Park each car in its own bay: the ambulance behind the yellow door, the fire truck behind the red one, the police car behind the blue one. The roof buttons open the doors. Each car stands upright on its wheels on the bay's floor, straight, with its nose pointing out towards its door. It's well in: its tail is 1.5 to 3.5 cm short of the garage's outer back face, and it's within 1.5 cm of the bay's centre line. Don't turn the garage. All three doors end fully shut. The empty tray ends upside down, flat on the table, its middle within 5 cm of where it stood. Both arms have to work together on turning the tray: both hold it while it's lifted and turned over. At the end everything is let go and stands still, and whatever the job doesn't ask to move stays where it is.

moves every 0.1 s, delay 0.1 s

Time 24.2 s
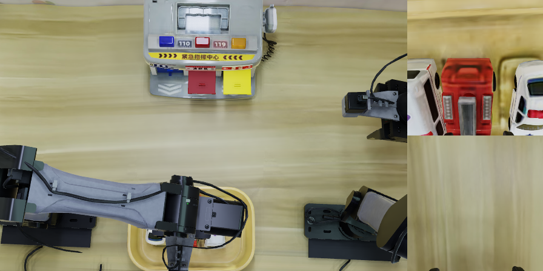C576 R577732314464593502503499600055 L489749269500600497400500506039

L507509499
L506509499
L505507499
L504504499
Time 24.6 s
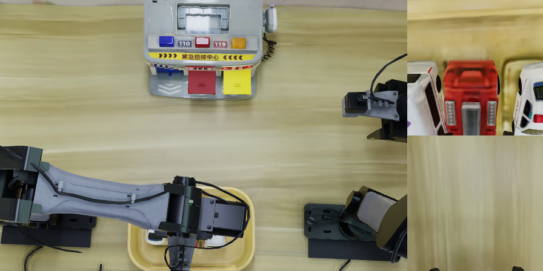C576 R577732314464593502503499600055 L490750269499600497400500506039

L502502500
hold
hold
hold
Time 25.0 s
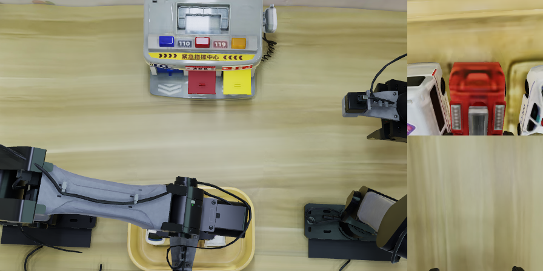C576 R577732314464593502503499600055 L491751269500600497400500506039

hold
L499500500500500501462
L499500500500500501462
L500500500500500501484
